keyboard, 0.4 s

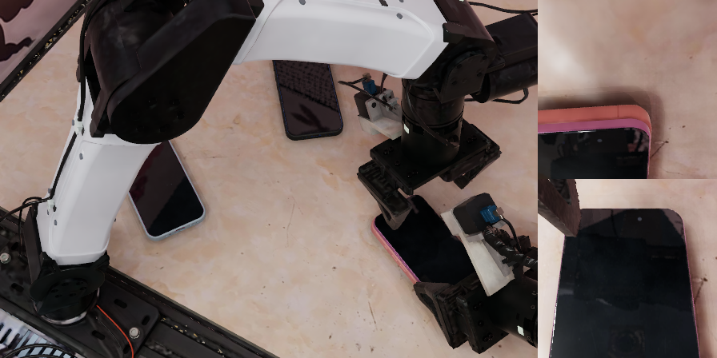R 199 682 278, -42 67 61, 84 3 54, 74. L 174 650 356, 13 98 -15, 85 -4 52, 88. Camera 702, 0 86 51, 100 0 0

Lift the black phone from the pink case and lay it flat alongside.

R> x41 L> d1 r1
